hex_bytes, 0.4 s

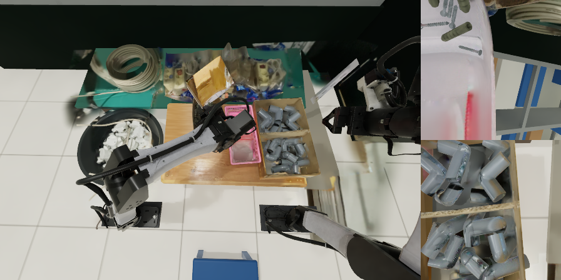R 361 409 207, 0 88 47, 100 1 -3, 92. L -38 522 326, -45 31 84, -82 23 -52, 3. Camera 724, -1 94 35, 100 1 0

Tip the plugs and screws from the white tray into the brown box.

8008008008008008000007E67C678282E6D3894FA9
